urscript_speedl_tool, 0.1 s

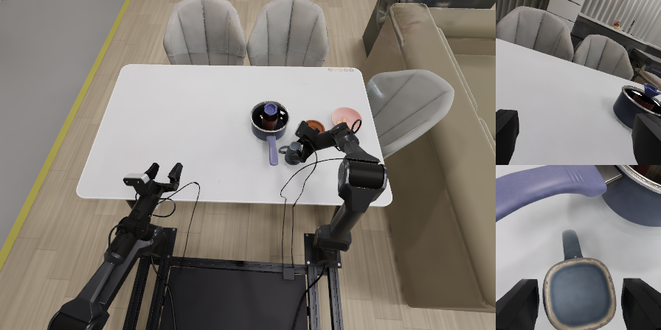R 183 863 541, -52 81 27, 47 1 88, 57. L -276 761 407, 27 10 96, 92 -34 -22, 80. Camera 955, -1 88 48, 100 1 0

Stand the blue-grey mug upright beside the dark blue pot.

speedl(in_tool([-0.012, 0.030, -0.015, -0.30, -0.28, 0.56]), a=5) # right
rq_move(204) # right
speedl(in_tool([0.007, 0.038, 0.029, -0.14, -0.05, -0.28]), a=5) # left
rq_move(0) # left
